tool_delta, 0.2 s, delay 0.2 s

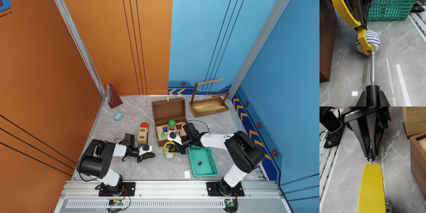R 60 814 330, -85 49 -20, -2 35 94, 10. L -53 845 309, 92 39 -3, -3 -1 -100, 15. Camera 879, -1 76 65, 100 1 0

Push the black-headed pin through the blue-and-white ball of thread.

R500500500500500500490 L496496502503498500485
